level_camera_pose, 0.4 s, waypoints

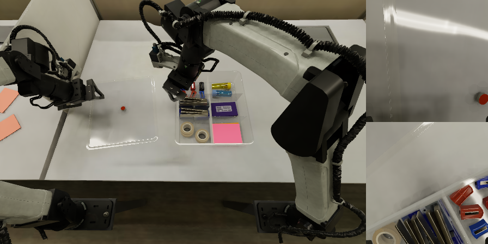R -11 426 317, -23 97 4, 46 7 88, 93. L -335 481 309, 24 93 29, 95 -28 13, 94. Camera 548, -1 91 42, 100 1 0
R497606329477597504546507588093 L416620327524593529595472513094

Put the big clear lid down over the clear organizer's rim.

R475604329464591520590528533094
